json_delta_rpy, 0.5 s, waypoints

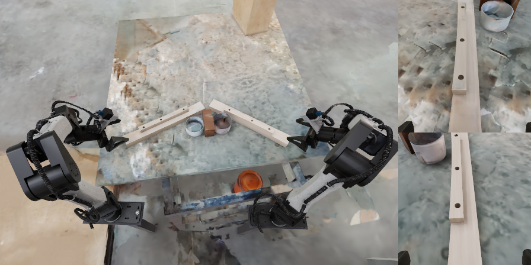R 309 -380 107, 44 73 -53, 85 -53 -2, 93. L 288 295 109, 41 -74 -53, -87 -50 3, 93. Camera -110 -8 850, 47 0 -88, 2 -100 1

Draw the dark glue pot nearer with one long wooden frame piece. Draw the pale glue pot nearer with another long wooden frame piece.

{"right": {"position": {"x": -3.8, "y": 2.6, "z": 8.2}, "rotation": {"roll": -1.2, "pitch": -0.1, "yaw": 1.0}, "grip": 1.00}, "left": {"position": {"x": -3.3, "y": -1.1, "z": 4.4}, "rotation": {"roll": 0.8, "pitch": -0.8, "yaw": -0.8}, "grip": 1.00}}
